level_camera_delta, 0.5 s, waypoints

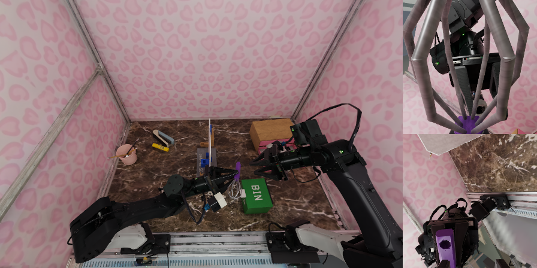R 175 527 286, -81 58 9, 49 75 -45, 38. L 101 519 256, 92 -38 10, 39 82 -41, 17. Camera 873, -1 77 64, 100 2 0

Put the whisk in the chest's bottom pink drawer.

R494474503502499514501 L500500500500500500487
